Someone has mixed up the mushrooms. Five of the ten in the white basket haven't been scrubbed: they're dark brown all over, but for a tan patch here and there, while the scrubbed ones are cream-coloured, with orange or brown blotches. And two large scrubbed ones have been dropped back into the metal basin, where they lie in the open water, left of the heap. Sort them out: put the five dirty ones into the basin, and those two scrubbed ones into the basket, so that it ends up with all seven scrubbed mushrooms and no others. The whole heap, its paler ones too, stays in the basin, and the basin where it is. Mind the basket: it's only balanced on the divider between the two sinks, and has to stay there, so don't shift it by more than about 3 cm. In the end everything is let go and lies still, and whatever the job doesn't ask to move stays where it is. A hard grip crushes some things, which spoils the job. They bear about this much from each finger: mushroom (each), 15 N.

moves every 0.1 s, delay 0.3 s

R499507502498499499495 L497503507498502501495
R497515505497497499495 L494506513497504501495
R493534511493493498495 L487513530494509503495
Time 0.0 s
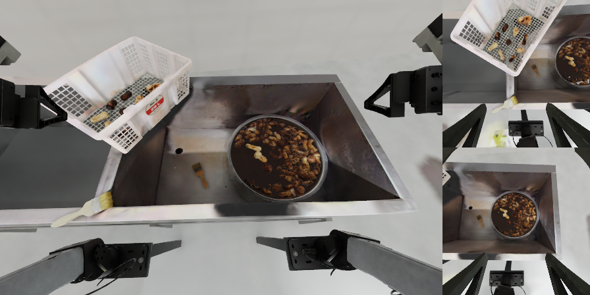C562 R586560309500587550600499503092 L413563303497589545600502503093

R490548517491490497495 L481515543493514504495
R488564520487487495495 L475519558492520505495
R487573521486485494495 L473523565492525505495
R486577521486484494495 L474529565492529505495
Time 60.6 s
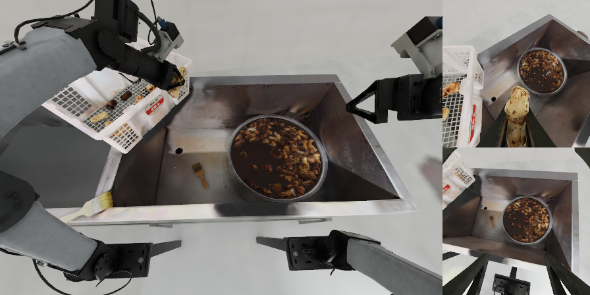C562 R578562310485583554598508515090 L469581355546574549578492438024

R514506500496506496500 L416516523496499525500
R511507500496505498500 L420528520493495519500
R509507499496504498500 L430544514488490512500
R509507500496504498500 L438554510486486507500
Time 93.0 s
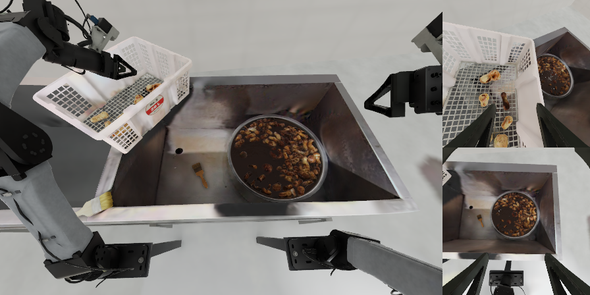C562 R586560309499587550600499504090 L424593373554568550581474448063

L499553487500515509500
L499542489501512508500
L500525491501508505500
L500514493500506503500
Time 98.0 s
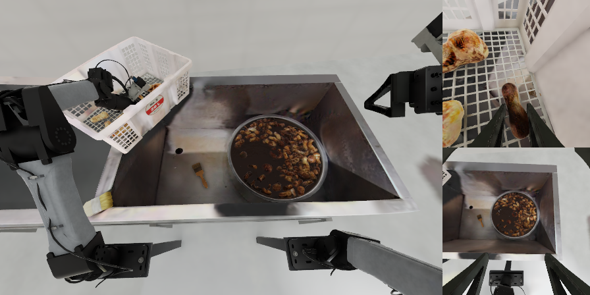C562 R586560309499587550600499504090 L426638373556573540570484430033

L499497503501500501495
L499498503501500501495
L499498503501500501495
L499498503501500501495
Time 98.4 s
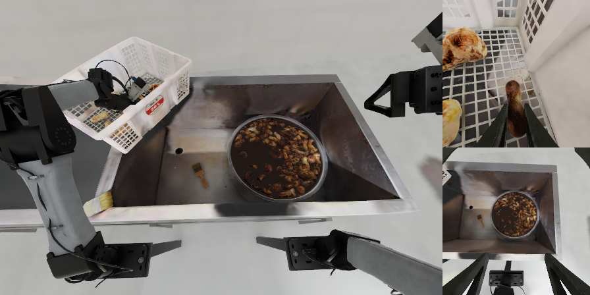C562 R586560309499587550600499504090 L427638373556573539570484431026

L499498503501500501495
L499498502501500501495
L500499501501500500495
L500499501501500500495
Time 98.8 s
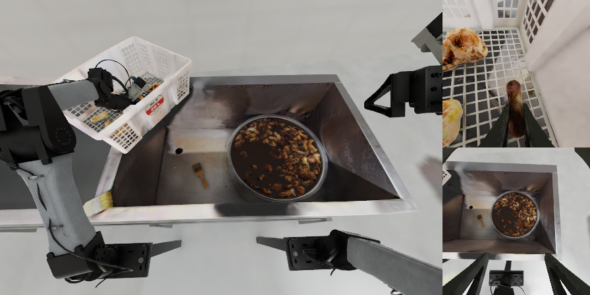C562 R586560309499587550600499504090 L426638373556573540570484431021

L500499500501500500509
hold
hold
hold
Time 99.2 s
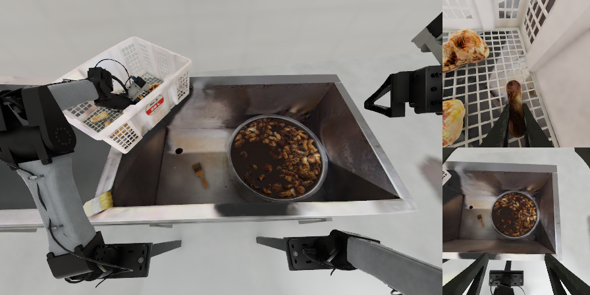C562 R586560309499587550600499504090 L426638373555573540570485431021

hold
hold
L501500498
L499495497
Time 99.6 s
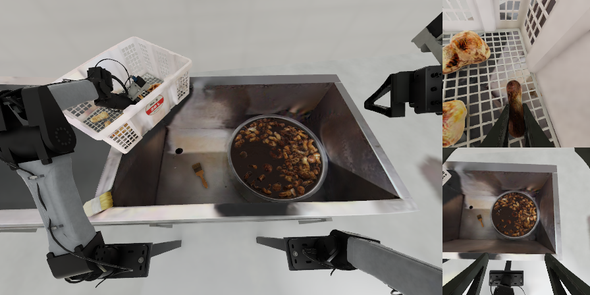C562 R586560309499587550600499504090 L426637374555573541570485431021

L498490496
L494476494
L490463493
L488441500505501501500
L485423509512501503500
L488404518519502505500
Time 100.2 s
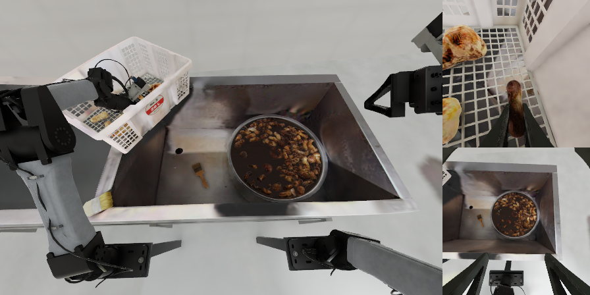C562 R586560309499587550600499504090 L427637371556574537570482431021

L493393520522502507500
L505391518522502507500
L514394514521501508500
L533404507516501506500
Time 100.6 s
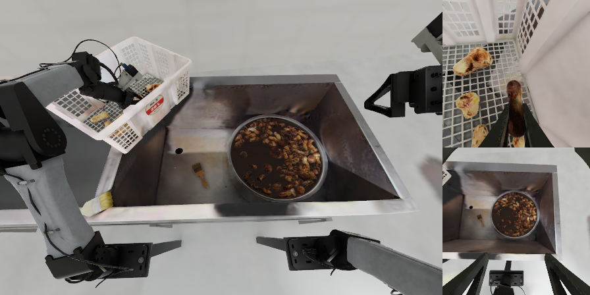C562 R586560309499587550600499504090 L425620371555573540570486430021

L548412501513500504500
L562434494507499502500
L570452489503497501500
L572482484498497501500
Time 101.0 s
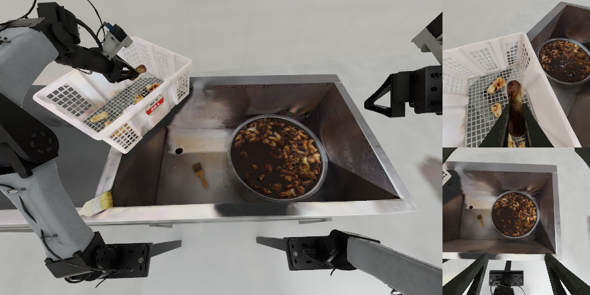C562 R586560309499587550600499504090 L431591376552568552568504427021

L571505482495497501500
L563531479492497502500
L556546480492497503500
L550554481493497503500
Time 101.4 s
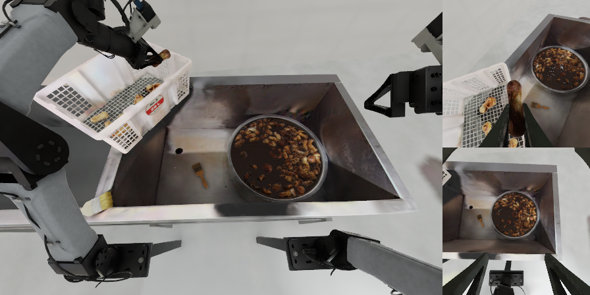C562 R586560309499587550600499504090 L457580373553567552564508424021

L547554483495497503500
L545555485497498503500
L544559487498498503500
L543570488498499503500
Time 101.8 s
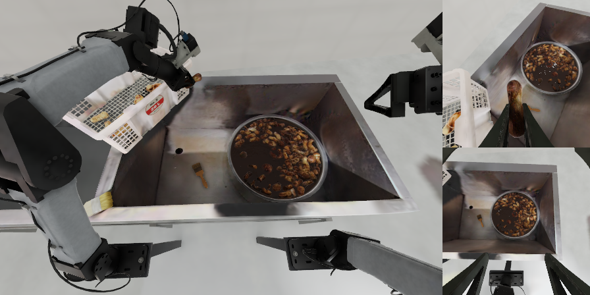C562 R586560309499587550600499504090 L480597366553572545561505421021

L541583488497499504500
L538593486495498505500
L537592486496498505500
L537588486498498504500
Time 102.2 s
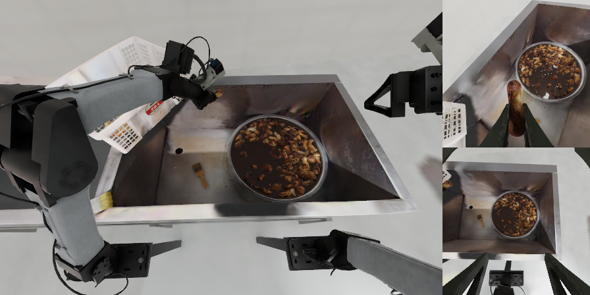C562 R586560309499587550600499504090 L498612363555569547558509419021

L537586485499498504500
L537587484499498504500
L537587484500497503500
L538582489503497502500
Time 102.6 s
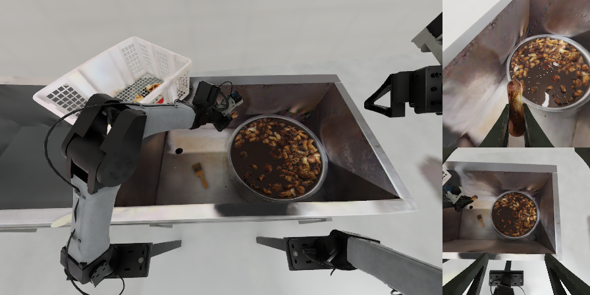C562 R586560309499587550600499504090 L514638359556569546555511417021

L541574494506496500500
L541569496507496499500
L540571495507495499500
L532569497506495499500
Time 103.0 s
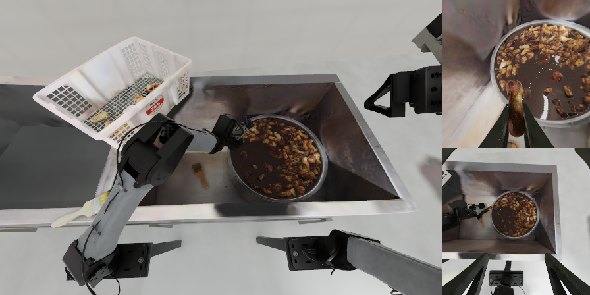C562 R586560309499587550600499504090 L529666351556569546553513416021

L525565500505495499500
L515551506503495499500
L508537512503495499500
L504523514502495499500
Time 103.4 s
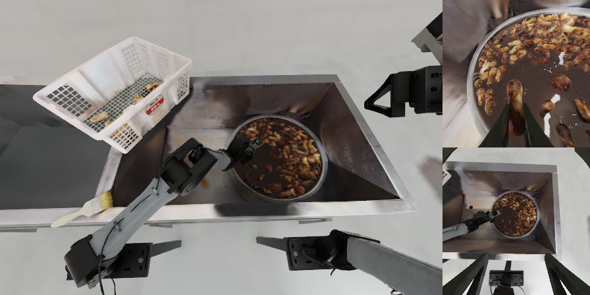C562 R586560309499587550600499504090 L543689347558564550552518416021

L503515512502496499500
L501511509501496500500
L499510506500496500500
L497509504500497500500
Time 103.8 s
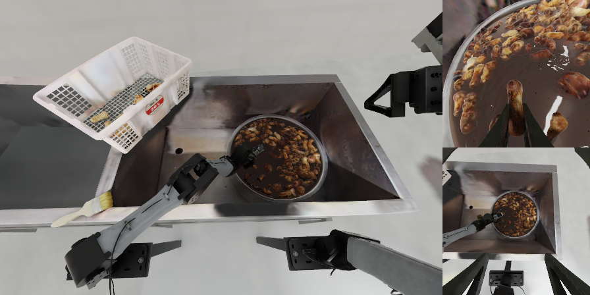C562 R586560309499587550600499504090 L547702349558563552553520418021

L496507503500497500500
L495507502500497501518
L495507502500497501518
L496507502500497501509
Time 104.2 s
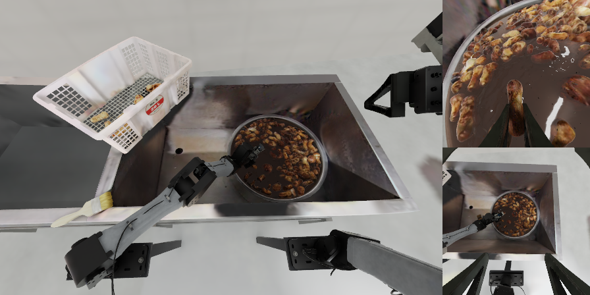C562 R586560309499587550600499504090 L548703350558562553554520418021

L496507501
L496507500
L497504500
hold
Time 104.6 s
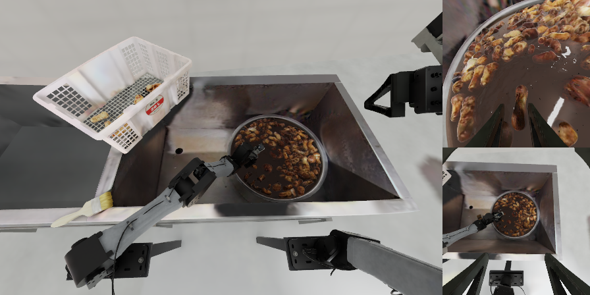C562 R586560309499587550600499504090 L548703351557562554555520419038

L501498501
L501498501
hold
hold
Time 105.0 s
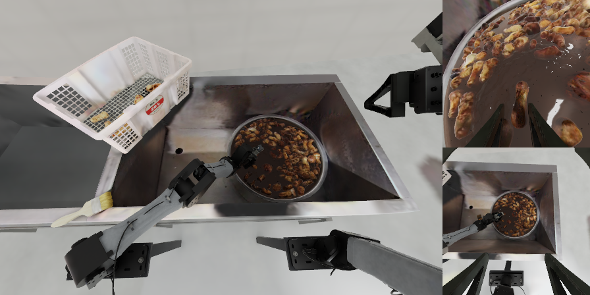C562 R586560309499587550600499504090 L547705350556563554556520419038

hold
L499498500
L499497499
L497491497
L495485496
L494466496
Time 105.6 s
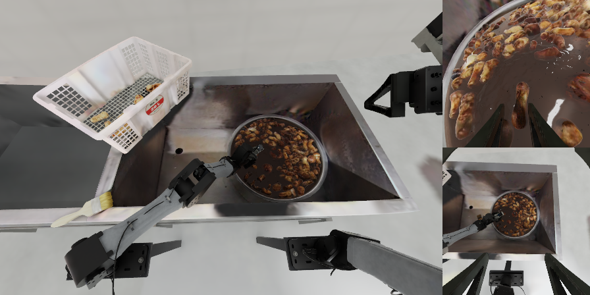C562 R586560309499587550600499504090 L547705351556562555556520420038

L494452496
L486431499499498500511
L479414503499495501511
L470402508499492501516
